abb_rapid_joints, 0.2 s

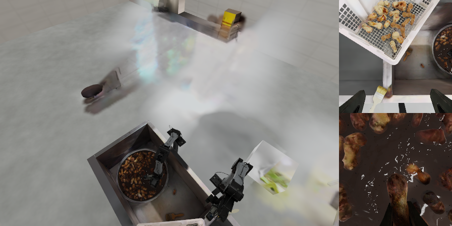R joints 26 158 87 -12 20 67, 406 -165 -228, 24 -26 -94, -68 -74 3, 21. L joints 13 77 99 -84 7 11, 275 345 312, 49 -1 -87, 1 -100 2, 92. Camera 532 257 1447, -37 -47 -80, -78 62 0
T_ROB_R: MoveAbsJ [26.1,158.3,86.8,-12.4,19.9,67.3], vmax, fine, tool0;
T_ROB_R: g_MoveTo 20.9;
T_ROB_L: MoveAbsJ [13.2,76.6,98.9,-83.9,6.9,10.7], vmax, fine, tool0;
T_ROB_L: g_MoveTo 92.2;

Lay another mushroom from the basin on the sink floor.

T_ROB_R: MoveAbsJ [26.2,157.4,86.8,-11.8,20.2,67.4], vmax, fine, tool0;
T_ROB_R: g_MoveTo 17.9;
